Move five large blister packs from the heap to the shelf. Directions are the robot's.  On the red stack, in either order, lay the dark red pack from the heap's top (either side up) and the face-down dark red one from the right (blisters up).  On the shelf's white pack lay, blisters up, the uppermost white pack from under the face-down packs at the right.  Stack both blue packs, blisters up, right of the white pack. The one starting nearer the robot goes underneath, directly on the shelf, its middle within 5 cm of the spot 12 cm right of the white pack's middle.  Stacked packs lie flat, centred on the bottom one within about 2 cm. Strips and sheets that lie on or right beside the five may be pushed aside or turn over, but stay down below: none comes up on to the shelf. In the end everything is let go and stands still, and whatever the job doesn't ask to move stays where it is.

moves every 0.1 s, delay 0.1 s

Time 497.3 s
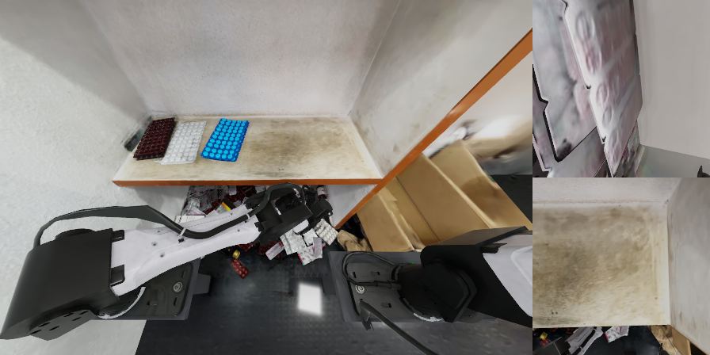C554 R545503322501586551600500497043 L545662344510536593514407535079

L497491509503495496500
L497491509503495496500
L497491509503495496500
L497491509502495496500
L497491509502496496500
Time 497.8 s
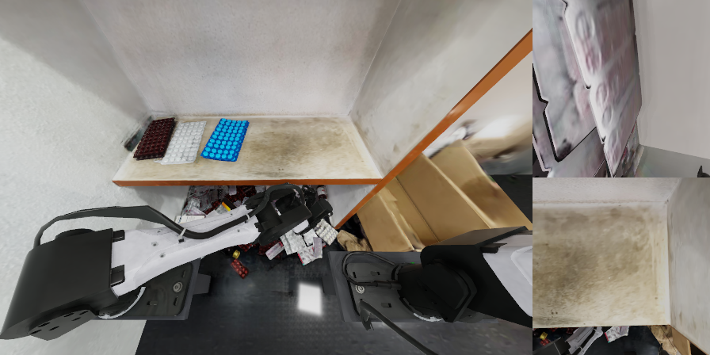C554 R545503322501586551600500497043 L546662344510536593514407534079

L497494506501497497500
L498497502500499498500
L498499499
L498500496500500498500
L498499492500501498500
L498499488
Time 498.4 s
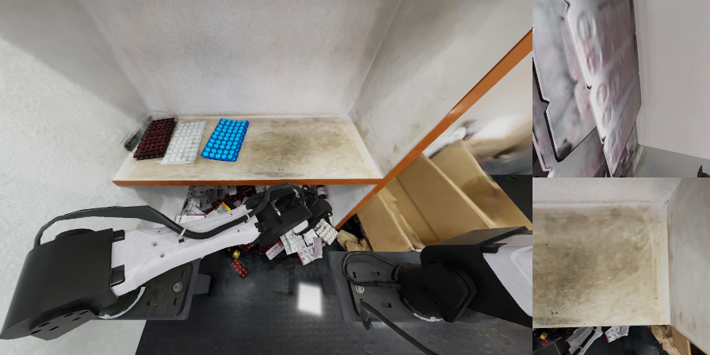C554 R545503322501586551600500497043 L545662344510535593513407534079

L500499489
L502499491
L502494492500500499500
L502489492
L503484492501499498500
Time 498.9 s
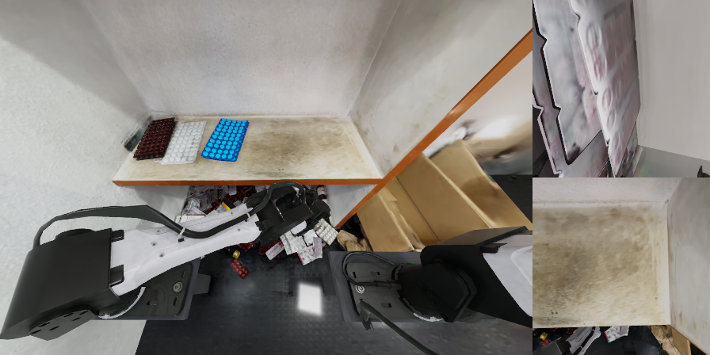C554 R545503322501586551600500497043 L543662343510535593512407534079

L506480494502498497500
L509480496503499497500
L512480497503499496500
L513480498503499496500
L514480498503499496500
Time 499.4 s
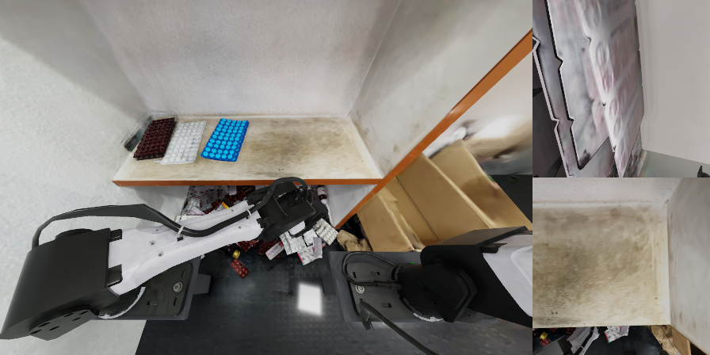C554 R545503322501586551600500497043 L541662342509536593513407535079

L514480498503499496500
L514480498503499496500
L515480499503499496500
L513482502503499496500
L508488502502499497500
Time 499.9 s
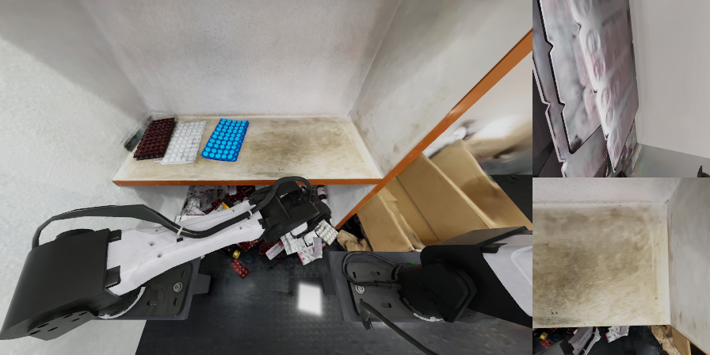C554 R545503322501586551600500497043 L543659341509535593512407534079

L501496501
L498501500
L498503499
L499502499
L499502499
L499502499
L499502499
L499502499
L499502499
L499502499
L499502499
L500502503
L501501507500499501500
L502500510
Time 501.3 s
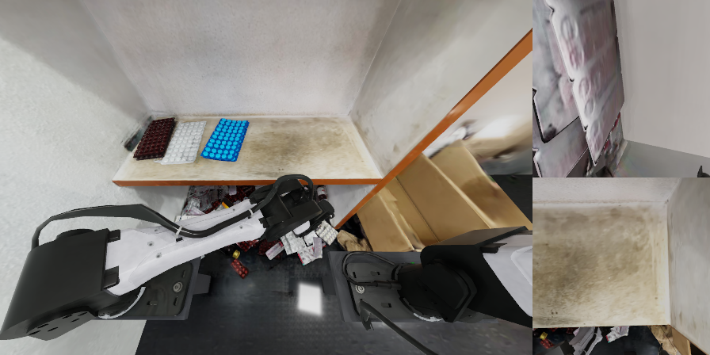C554 R545503322501586551600500497043 L545656342509533594510406533079

L502500513500498500500
L499504509
L496508509
L492512510499498503500
L489514510499497503500
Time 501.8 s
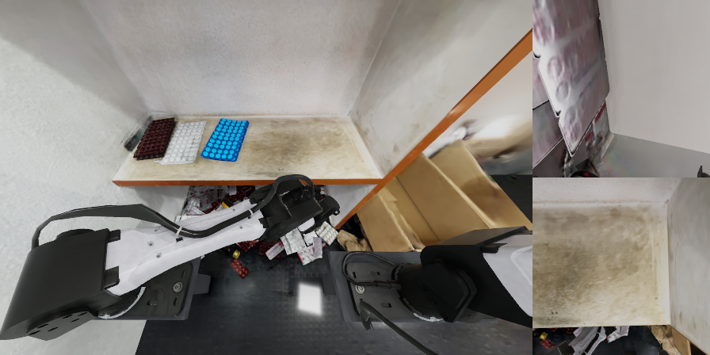C554 R545503322501586551600500497043 L549653344510532594508405532079

L487518508499498503500
L488520506499498503500
L487521505498499504500
L487518504498499503500
L488514504499499503500
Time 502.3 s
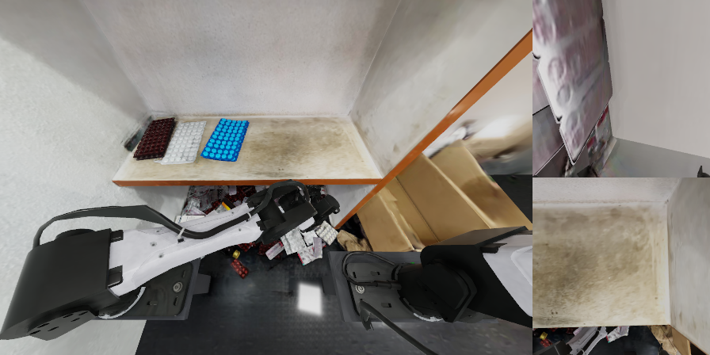C554 R545503322501586551600500497043 L550655346509532594508406532079

L489512504499499503500
L489512503498499503500
L488514502498499503500
L488513503499499503500
L490511502
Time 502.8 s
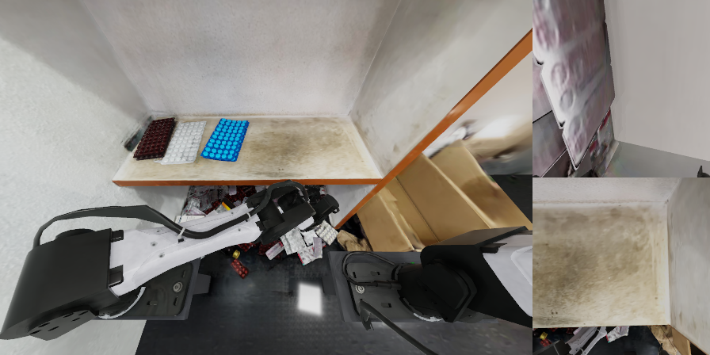C554 R545503322501586551600500497043 L549656347508533594508406532079

L493508500
L498502500
L502499501
L502498501
hold
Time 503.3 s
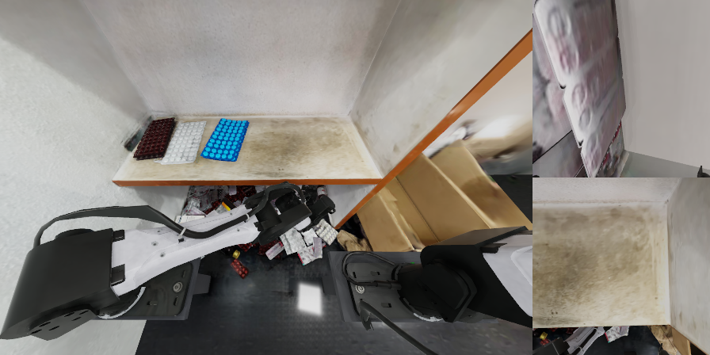C554 R545503322501586551600500497043 L547659347507533594510406533079

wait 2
L501499502499501499500
L501498504499501498500
L502499506498502498500
L503499508498502498500
L504498505499502498500
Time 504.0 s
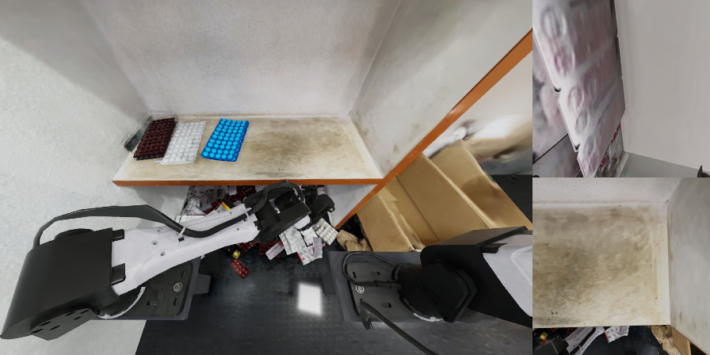C554 R545503322501586551600500497043 L546659348507535594510406534079

L505497503
L505498501499502498500
L505500502499502498500
L505501502499503498500
L504502502498503498500
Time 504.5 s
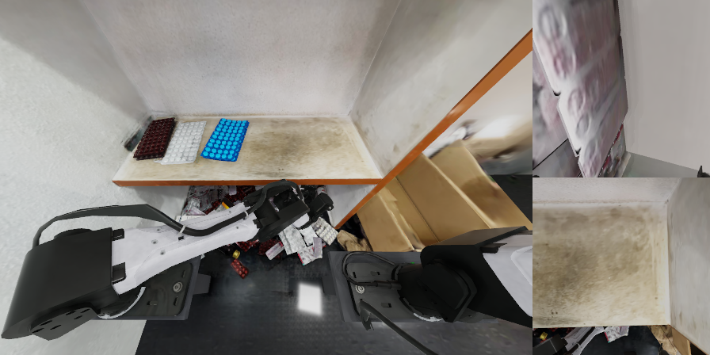C554 R545503322501586551600500497043 L547660349509536593509407535079

L502504500
L501503500
L501502499
L500502499
L497502498501499500500
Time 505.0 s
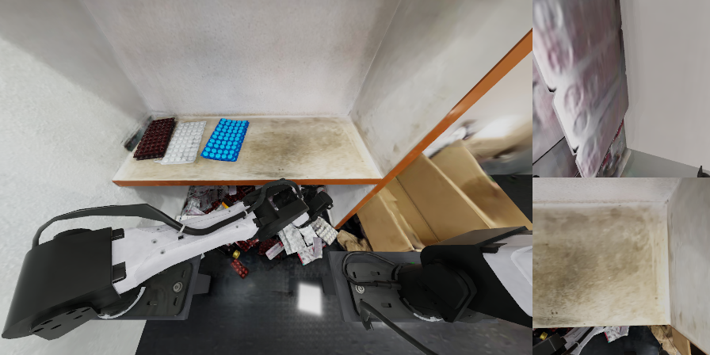C554 R545503322501586551600500497043 L548660350512537592509407536079

L494502498502498500500
L491502496502497500500
L490501495502497500500
L488502493502496501500
L489500492502496501500
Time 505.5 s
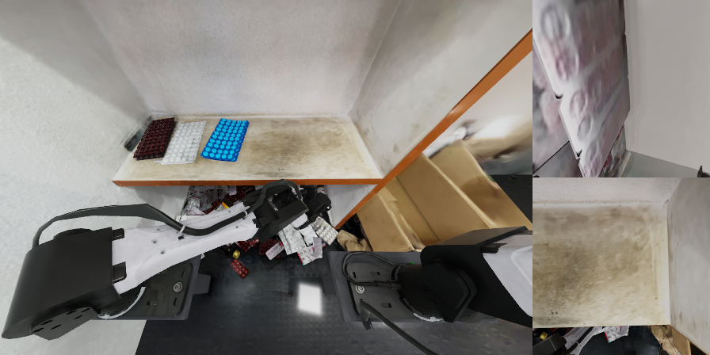C554 R545503322501586551600500497043 L546661349511536593508407535079

L491498493502496501500
L491498492501497501500
L491498492501497502500
L492498491501498502500
L495498492
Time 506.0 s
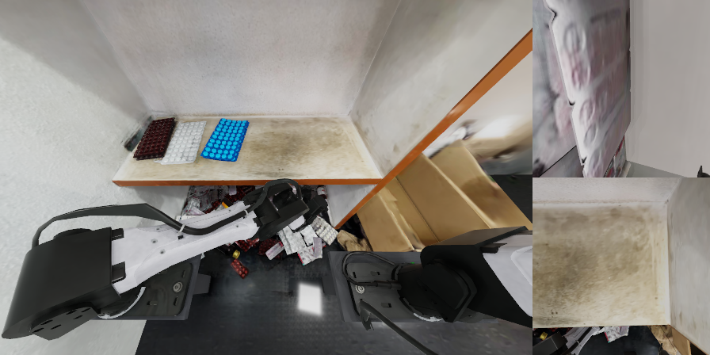C554 R545503322501586551600500497043 L542661348508534594507406533079

L498498493
L501498494
L501498495
L502498495
L502497496
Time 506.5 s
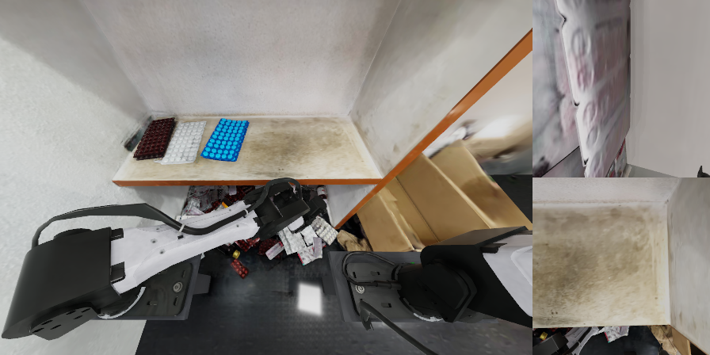C554 R545503322501586551600500497043 L540661347506533594507406533079

L503497497
L503497499
L504497500
L504497501
L504497501
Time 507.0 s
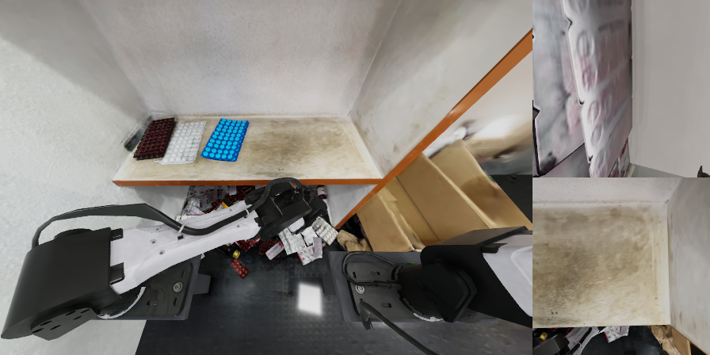C554 R545503322501586551600500497043 L540661346506533594509406533079

L504497501
L504497501
L503498501
L503498501
L503498501
L503498501
L500497501500498499500
L497497502500497500500
L494497501500496500500
L491497501501496501500
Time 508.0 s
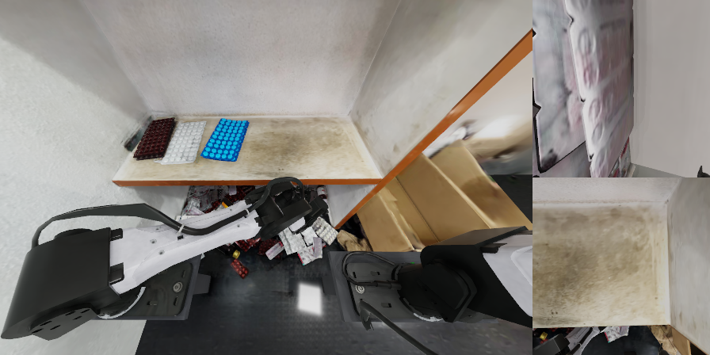C554 R545503322501586551600500497043 L540661346505534594509406534079

L488497501502495501500
L486497501502495502500
L485498500503495502500
L485497501503495502500
L485497501503495503500
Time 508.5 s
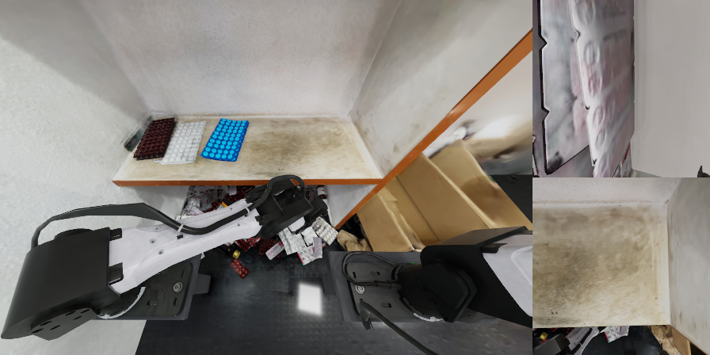C554 R545503322501586551600500497043 L538661345502534594509406534079

L484497501503494503500
L487497502503495502500
L491496503503496501500
L493496503502497501500
L493496503502497501500
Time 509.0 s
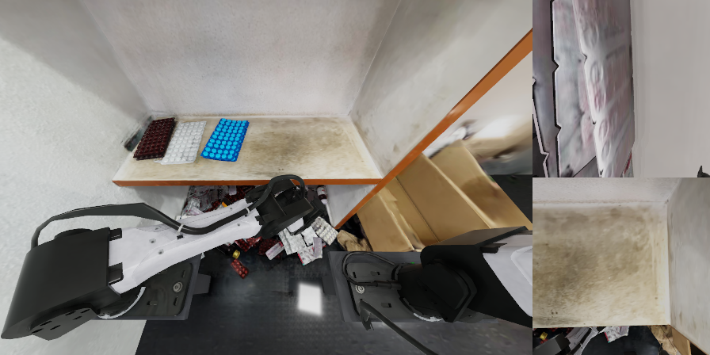C554 R545503322501586551600500497043 L535661345499533594510406533079

L493496503502497501500
L494496503502497500500
L495496503
L497496503
L499497502
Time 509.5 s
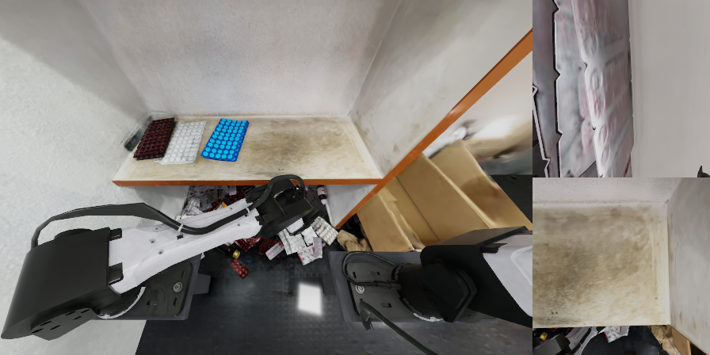C554 R545503322501586551600500497043 L534661345498532595510406532079

L500498502
hold
hold
hold
L501499495500502501500
L502498489499503501500
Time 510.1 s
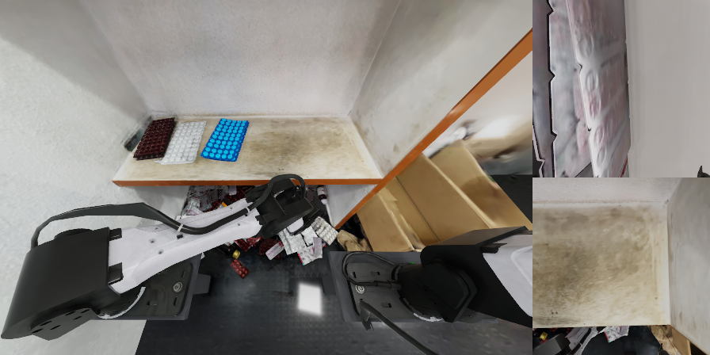C554 R545503322501586551600500497043 L534660345497532595509406532079

L503497488498505508500
L505495489498507514500
L507494492497510526500
L507495494497513536500
L505496495496515543500
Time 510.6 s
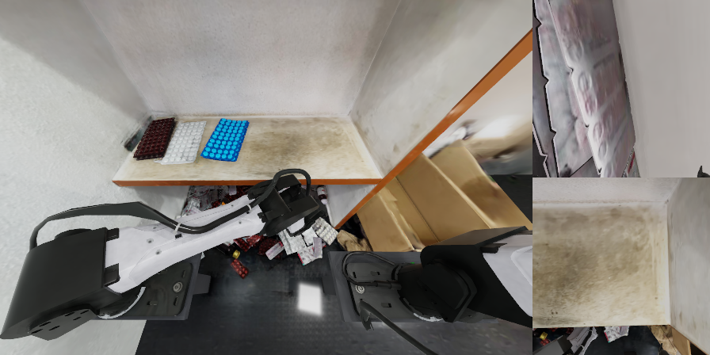C554 R545503322501586551600500497043 L534658343498533594525409533079

L502498495495516547500
L501500495495516549500
L502500496495517549500
L503499496494517549500
L505497497494518548500
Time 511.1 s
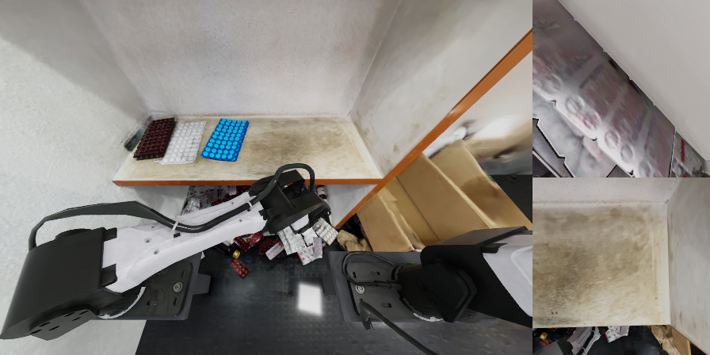C554 R545503322501586551600500497043 L533658342494539592575441530079

L508494499495518547500
L510493501495519546500
L510493501494519546500
L508494500493519547500
L509493501493519546500
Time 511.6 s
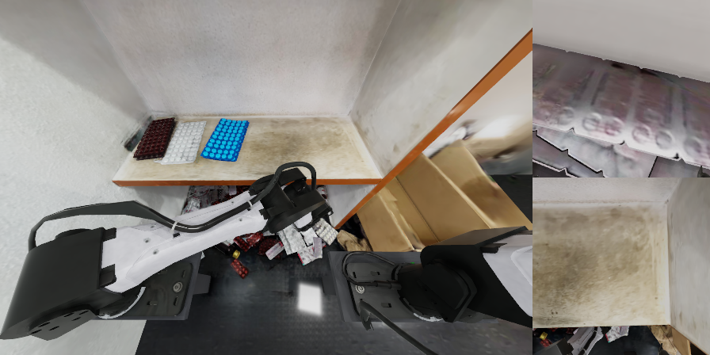C554 R545503322501586551600500497043 L532659341489544589599498513079

L509493502493519545500
L509493502492520545500
L509494502492520545500
L507495502491520545500
L507495502491520545500
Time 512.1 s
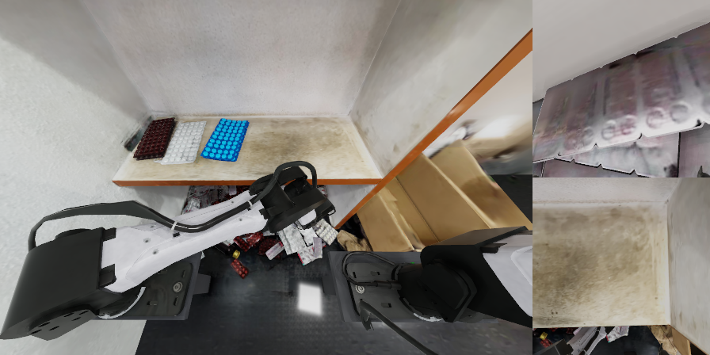C554 R545503322501586551600500497043 L532659341483547587584553488079

L504498501490520545500
L504500501490521544500
L502503502490521544500
L499507501489521545500
L497513500490519541500
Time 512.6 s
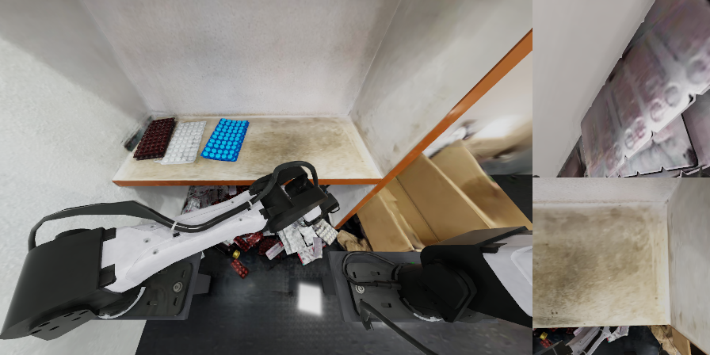C554 R545503322501586551600500497043 L533656343479548585540584462079

L492520498490517538500
L487524495492511528500
L484526492494507519500
L485522493497503511500
L487519494498502507500
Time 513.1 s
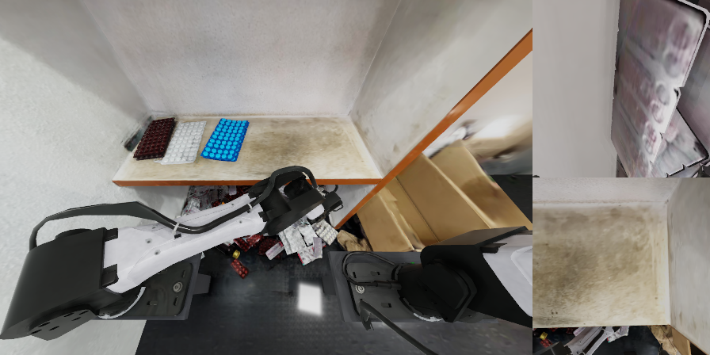C554 R545503322501586551600500497043 L535656344477548585504587451079

L487518494498501505500
L487519494498500504500
L488517494499500503500
L492511496
L497503499
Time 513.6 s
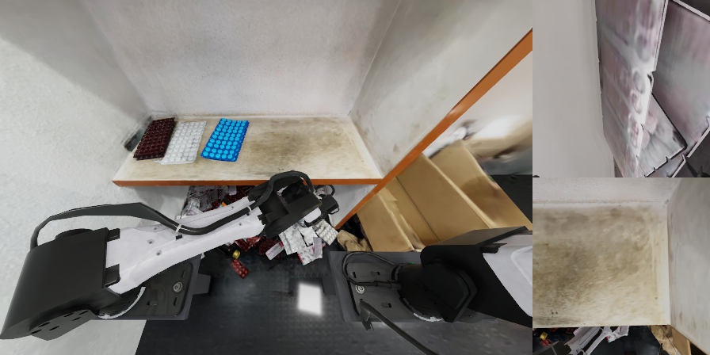C554 R545503322501586551600500497043 L532661342476548584499587450079

L501498501
L502498501
L502498501
L501498501
L502498501
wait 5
L500501502499499500510
L500502504499499500510
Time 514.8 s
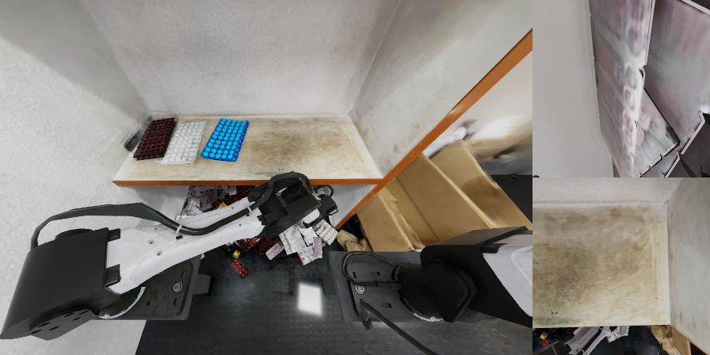C554 R545503322501586551600500497043 L532661342476548584498587450082

L498505505499498499505
L492512504498498500500
L488515500497498501500
L489514498497499501500
L492511497
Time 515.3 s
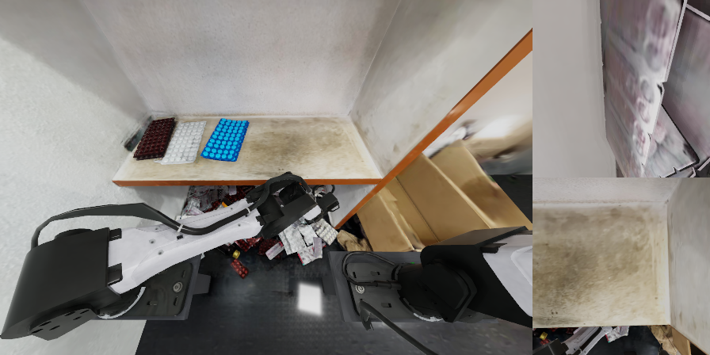C554 R545503322501586551600500497043 L533660345475548584500587450089

L495509497
L495509499498499499500
L494510501497498499500
L494509502498497499500
L495508503498497499500
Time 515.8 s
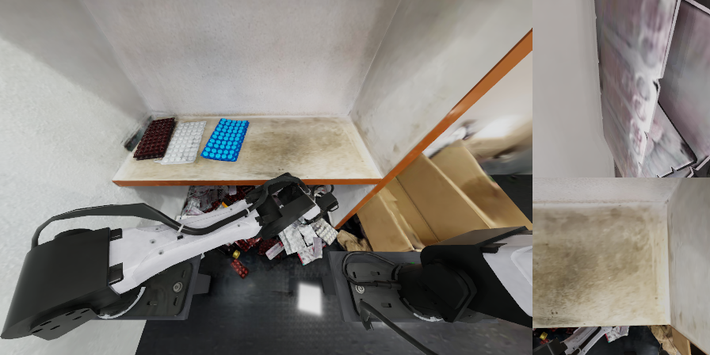C554 R545503322501586551600500497043 L532661345473549583500586449089

L496507503500498499500
L497507503501500499500
L496506504502501501500
L497504506503502502500
L496504505
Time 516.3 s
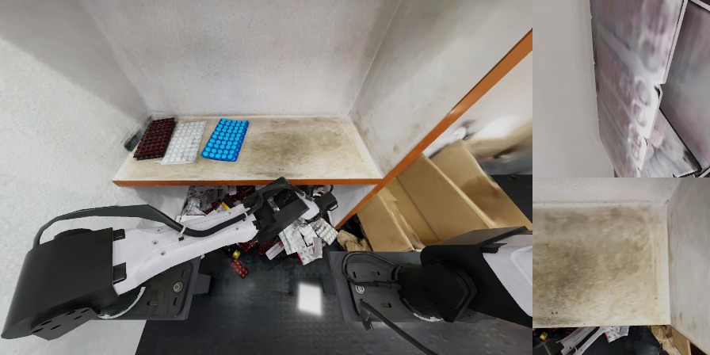C554 R545503322501586551600500497043 L532662346473547584499587451089

L495504505
L495505505
L494505505
L494505505500498497500
L494505505500498497500
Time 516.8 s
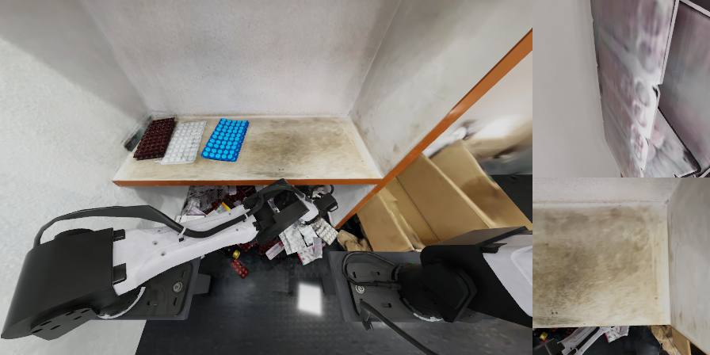C554 R545503322501586551600500497043 L532662346474546585496587452089

L494505505500498497500
L494505505500498497500
L494505505500498497500
L494505505500498497500
L494505505500498497500
L494505505500498497500
L494505505500498497500
L494505505500498497495
L494505505500498497495
L494504505501498497495
L493504506501498498495
L492504505500498499495
L493507499499499502495
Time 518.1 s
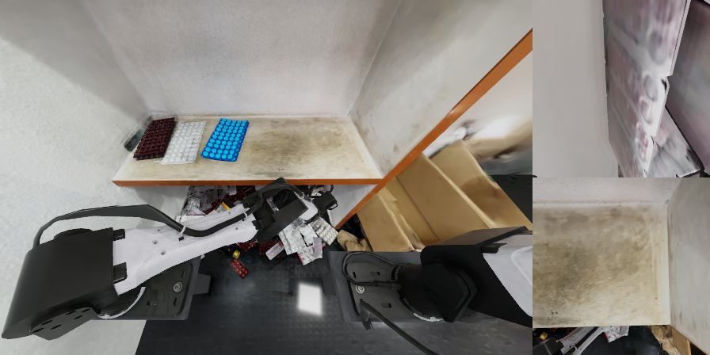C554 R545503322501586551600500497043 L532661348474545585500588453081

L498506495499501501495
L499506493499501501495
L501504495499501501495
L501503497499501501495
L501503497
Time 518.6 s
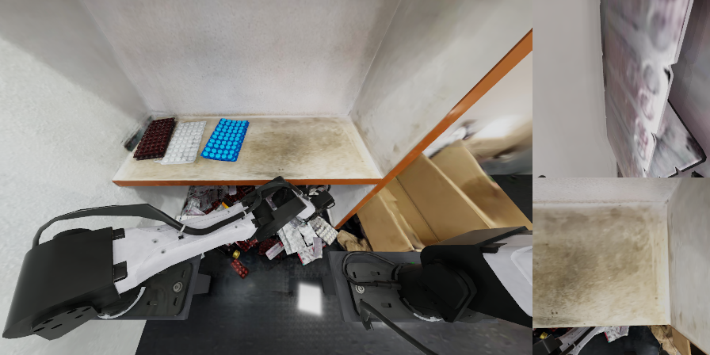C554 R545503322501586551600500497043 L530662349473546585500588453072

L501503497
L500503497
L500502498
L500502498
L500502498
L500502498
L499502499
L499502499
L499502499
L499501499
L499502499
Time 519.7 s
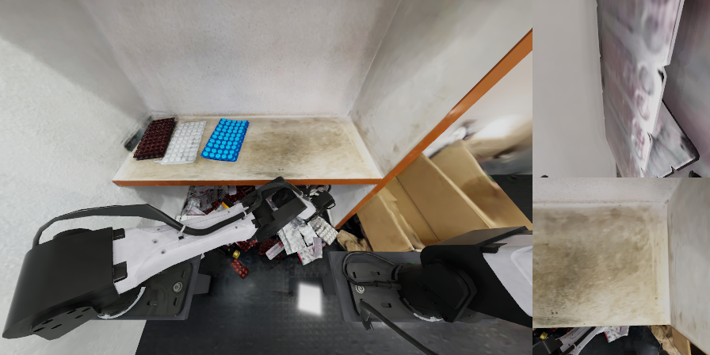C554 R545503322501586551600500497043 L531662348473546585499588452070

hold
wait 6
L498498497501498499500
L498495494502496498500
L498491493502494498500
L501485494504493496500
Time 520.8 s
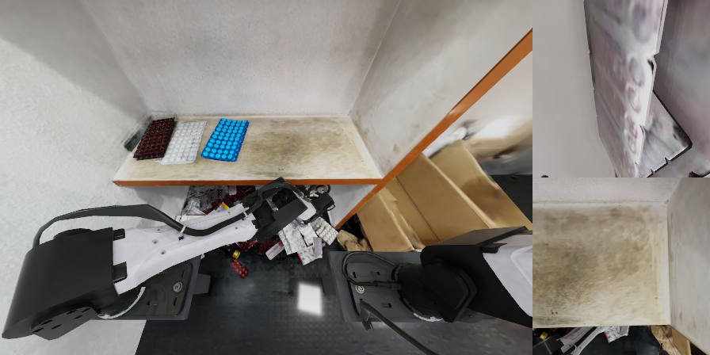C554 R545503322501586551600500497043 L530663346472546584498587451070

L505484500505495494500
L508482505506496492500
L508482507505497495500
L510480508504497496500
L512480509503498495500
